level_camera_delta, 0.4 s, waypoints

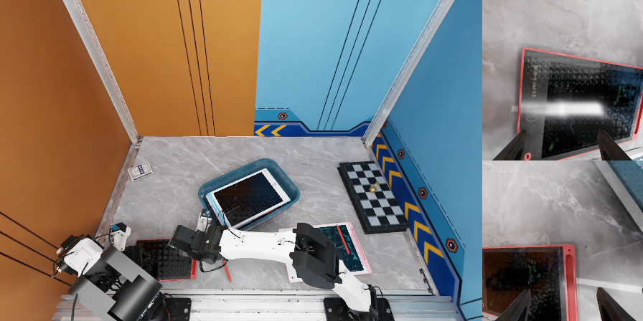R -150 817 310, -32 86 39, 94 35 0, 68. L -336 831 266, 31 89 33, 91 -38 16, 71. Camera 875, 0 77 64, 100 0 0

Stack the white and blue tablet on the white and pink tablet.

R517431511500496498499 L509429509500497503499
